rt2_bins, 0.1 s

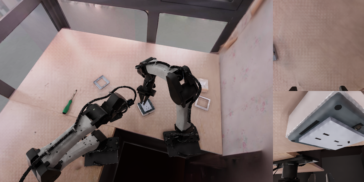R 200 -33 89, -55 29 -79, -51 -86 4, 13. L 165 124 135, 51 -11 -85, -83 -33 -45, 47. Camera -142 23 865, 48 -3 -88, -10 -99 -2

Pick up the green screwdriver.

0 128 128 128 128 128 127 220 138 148 125 128 131 144 131
